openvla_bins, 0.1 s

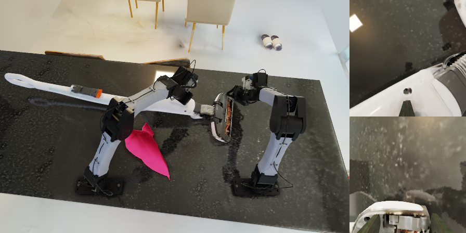R 311 -109 1145, -47 -4 88, 79 42 44, 58. L 54 -97 1064, 33 10 94, 73 60 -32, 0. Camera 989, 1 -50 -87

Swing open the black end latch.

128 128 128 128 128 128 142 128 128 128 128 128 128 0
